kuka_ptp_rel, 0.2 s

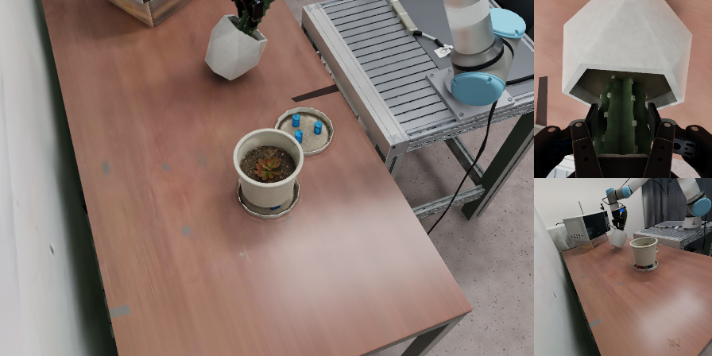R joints -47 -62 88 -112 -91 118, 531 -373 180, -6 4 -100, 26 -96 -5, 56. Camera 895 734 1153, -19 -51 -84, -93 36 0

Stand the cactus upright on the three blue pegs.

PTP_REL {A1 1.73, A2 0.36, A3 -1.71, A4 3.32, A5 -2.83, A6 2.35}
GRIP(17.2)
